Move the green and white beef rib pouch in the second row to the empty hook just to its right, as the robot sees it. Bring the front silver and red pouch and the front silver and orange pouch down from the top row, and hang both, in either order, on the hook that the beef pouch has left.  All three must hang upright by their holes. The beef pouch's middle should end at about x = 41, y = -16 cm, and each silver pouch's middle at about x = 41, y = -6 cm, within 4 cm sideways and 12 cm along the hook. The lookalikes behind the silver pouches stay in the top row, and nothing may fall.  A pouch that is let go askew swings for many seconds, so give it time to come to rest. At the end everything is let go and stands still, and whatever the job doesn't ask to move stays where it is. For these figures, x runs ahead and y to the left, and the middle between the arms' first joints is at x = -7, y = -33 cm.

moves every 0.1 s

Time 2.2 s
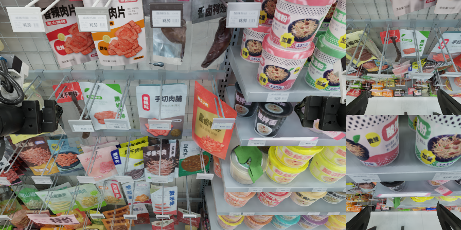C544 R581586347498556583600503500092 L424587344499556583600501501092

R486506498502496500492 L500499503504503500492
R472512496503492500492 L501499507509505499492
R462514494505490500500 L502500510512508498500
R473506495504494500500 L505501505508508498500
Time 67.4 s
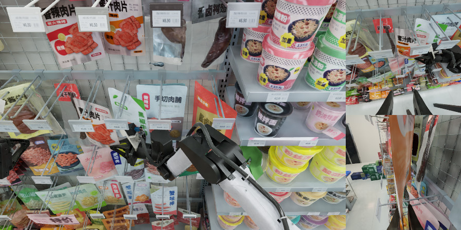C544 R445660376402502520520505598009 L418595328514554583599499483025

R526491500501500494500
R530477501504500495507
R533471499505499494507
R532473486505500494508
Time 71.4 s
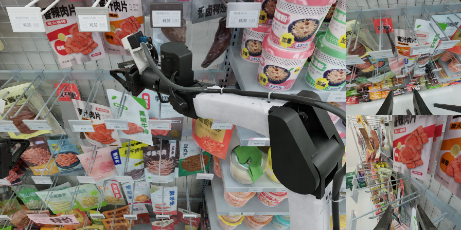C544 R458583384411503545545501589032 L418595328514554583599499483025

R492495526
R496497517
R498497514
R498496514501501501500
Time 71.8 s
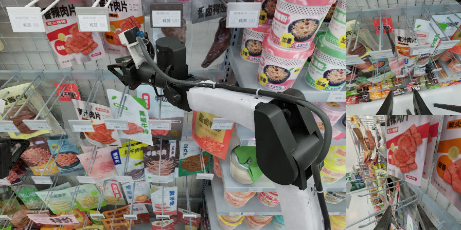C544 R455583390411503545545501589032 L418595328514554583599499483025

R498496515
R499499514
R500499513
R500498513
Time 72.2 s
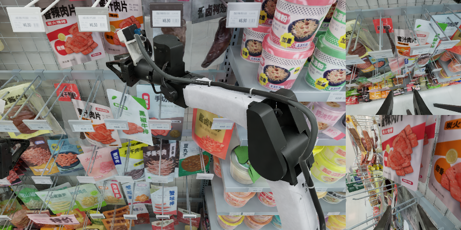C544 R454583393411503546546501589032 L418595328514554583599499483025

R500497512
R500498511
R501499509
R503499507
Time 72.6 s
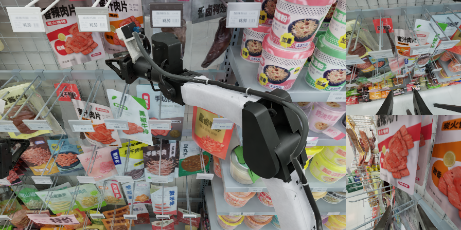C544 R453583396411502546546501589032 L418595328514554583599499483025

R503498505
R504498504
R503498503
R503499503
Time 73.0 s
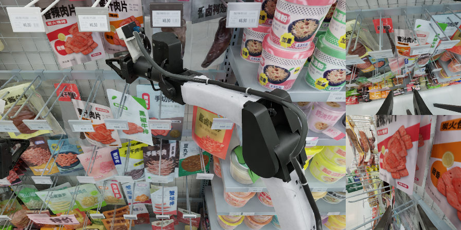C544 R453583396411502546546501589032 L418595328514554583599499483025

R503499503
R502499502
hold
hold
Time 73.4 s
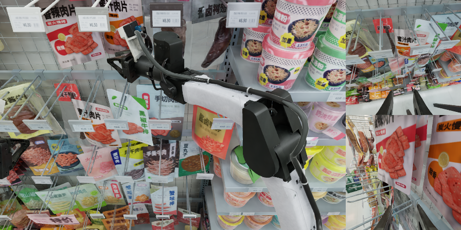C544 R454583397411502546546501589032 L418595328514554583599499483025

hold
R491499504502500503500
R482499508503500505500
R476501510502500504500
R474503510
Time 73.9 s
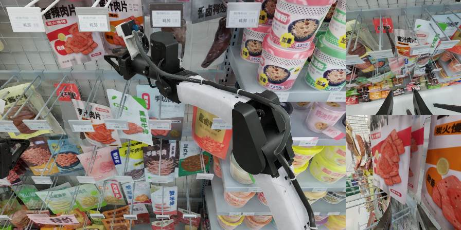C544 R450583402411497546546500589032 L418595328514554583599499483025

R472500507
R471496504
R477497499
R482499496499499501500
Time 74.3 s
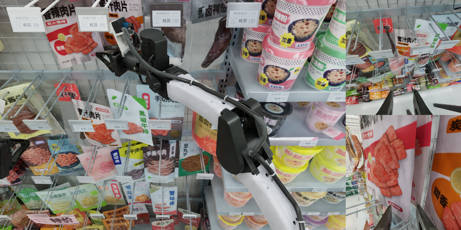C544 R444582405411497545546500589032 L418595328514554583599499483025

R484500494497498500500
R486500488495494499483
R487501482494492499483
R488501479494490499492
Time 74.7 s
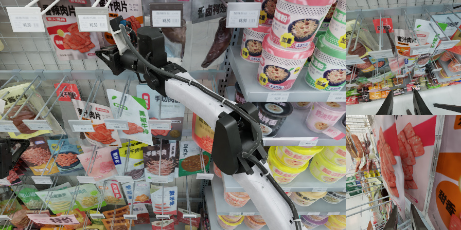C544 R442582405410500544544503590016 L418595328514554583599499483025

R489501480495491499500
R489499480496490501495
R490500481495490501495
R490501481495489501500
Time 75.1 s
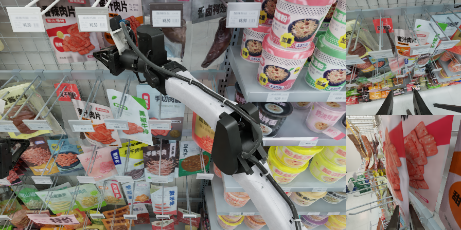C544 R441582401406501535535508593011 L418595328514554583599499483025

R491502482494489501500
R493503486496492501500
R494504490497495500500
R495504493498497500500
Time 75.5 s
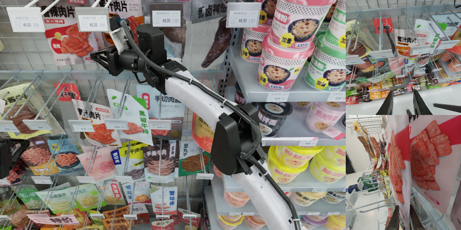C544 R440581398404501529529512595011 L418595328514554583599499483025

R495504494
R496504495
R496504496
R496505496
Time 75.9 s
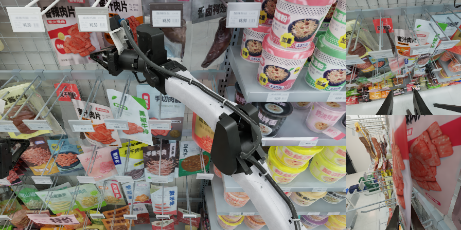C544 R440581398404501528528512595011 L418595328514554583599499483025

R496505496
R496505497
R497503497
R498502497
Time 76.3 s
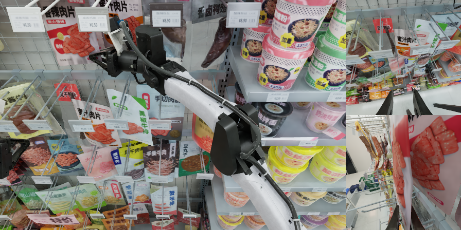C544 R439582397404501528528513595011 L418595328514554583599499483025

R499502499
hold
R501496499
R501496499
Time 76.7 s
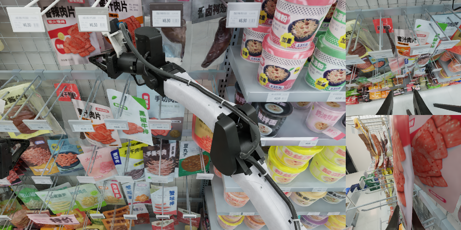C544 R438583397404502527527514595011 L418595328514554583599499483025

R501496500
R501495499
R501495499
R501495499
R501495499501500500489
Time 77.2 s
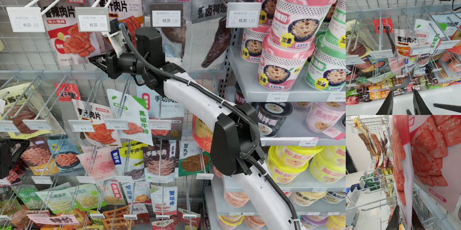C544 R438584397404502527527514595008 L418595328514554583599499483025

R501495499501500500489
R501495500
R501495500
R501495500
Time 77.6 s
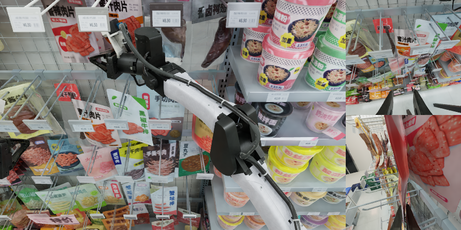C544 R438584397404503527527514595004 L418595328514554583599499483025

R501495500
R501494495
R501493490501499501498
R502494478501495501498
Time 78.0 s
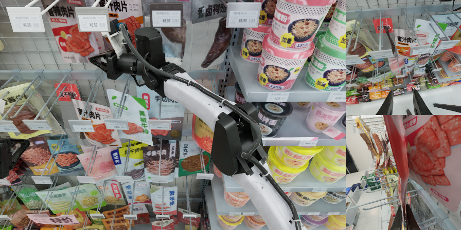C544 R439584396404502526526514595004 L418595328514554583599499483025

R503494467500491500498
R504494459500488500498
R504494455500486500498
R504494454501486500498
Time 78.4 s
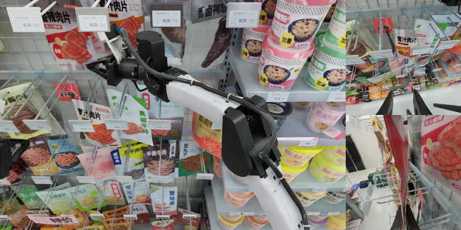C544 R439584387402502519519514597004 L418595328514554583599499483025

R504494454501485501498
R504494457501488501498
R504495460501492501498
R504494466501495500498
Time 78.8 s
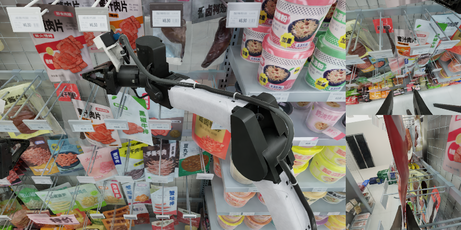C544 R439584374400502507507514599004 L418595328514554583599499483025

R503493471501497500498
R503493478
R504492482
R504491484
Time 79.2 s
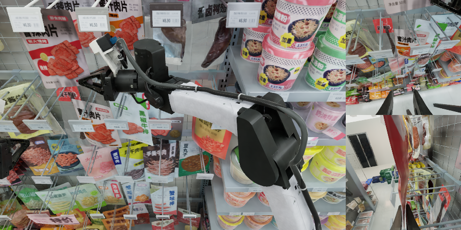C544 R439583368400503505506515599004 L418595328514554583599499483025

R504489485
R503490484
R502491484
R502493484
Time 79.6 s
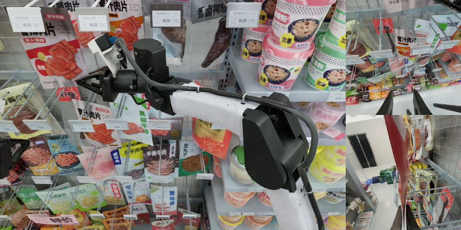C544 R439582365400503505506515599004 L418595328514554583599499483025

R502494484
R503495486
R504494488
R505493489502501502498
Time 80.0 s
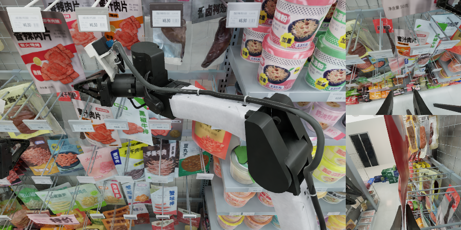C544 R439582361400503503504515599004 L418595328514554583599499483025

R505492490502501502498
R504492492
R504493496
R504494497
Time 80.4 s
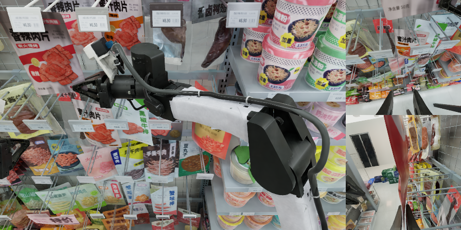C544 R439582359400503503504515599004 L418595328514554583599499483025

R504494497
R504494498
R503493498
R502495498
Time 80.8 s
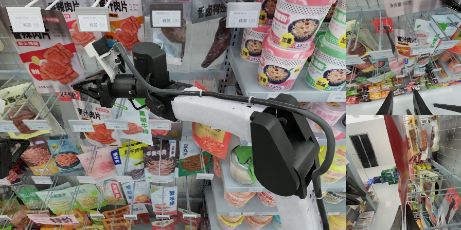C544 R440580359400502504504514599004 L418595328514554583599499483025

hold
hold
hold
hold
R500510500
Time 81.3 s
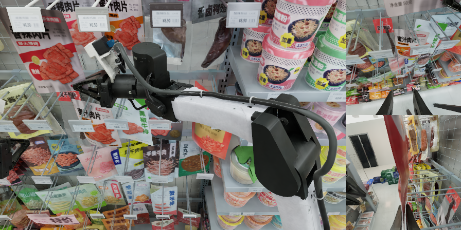C544 R440580358400502505505514599004 L418595328514554583599499483025

R500521500
R500531496498501499498
R500536491496502498498
R508530481495502498498
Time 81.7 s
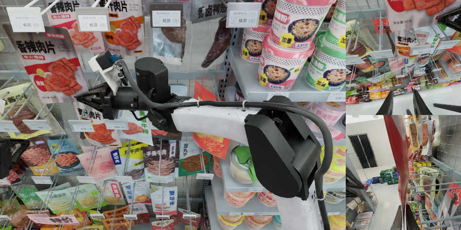C544 R440589356400501505505513599004 L418595328514554583599499483025

R516520473495502499498
R515506480496502500498
R518501480497501500498
R521506478497501500498
